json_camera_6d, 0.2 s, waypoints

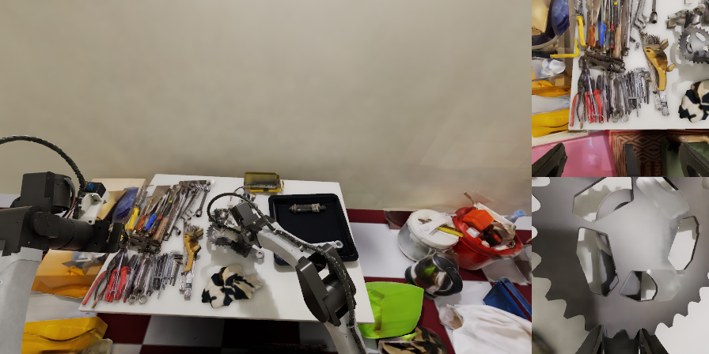R -100 241 914, -37 41 83, 41 -73 54, 30. L -383 143 606, -2 28 96, 100 5 0, 93. Camera 858, 4 -70 -71
{"right": {"position": [-0.100, 0.241, 0.914], "rotation": [-0.831, -0.547, -0.107, 0.413, -0.733, 0.541], "gripper": 0.030}, "left": {"position": [-0.383, 0.143, 0.606], "rotation": [0.052, -0.957, 0.285, 0.999, 0.055, 0.001], "gripper": 0.093}}

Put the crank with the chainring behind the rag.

{"right": {"position": [-0.098, 0.257, 0.926], "rotation": [-0.849, -0.522, -0.081, 0.402, -0.738, 0.542], "gripper": 0.000}, "left": {"position": [-0.383, 0.143, 0.606], "rotation": [0.052, -0.957, 0.284, 0.999, 0.055, 0.001], "gripper": 0.093}}
